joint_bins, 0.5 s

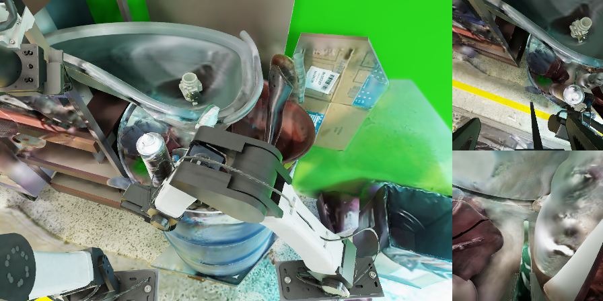R joints 67 130 65 -13 62 70, 285 61 27, 85 -26 -47, -24 -97 10, 13. L joints 14 77 99 -83 6 12, 278 280 372, 50 1 -86, 0 -100 -1, 92. Camera -99 -15 715, 55 -3 -83, -6 -100 -1

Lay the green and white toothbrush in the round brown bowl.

128 128 128 128 128 128 0 128 128 128 128 128 128 255
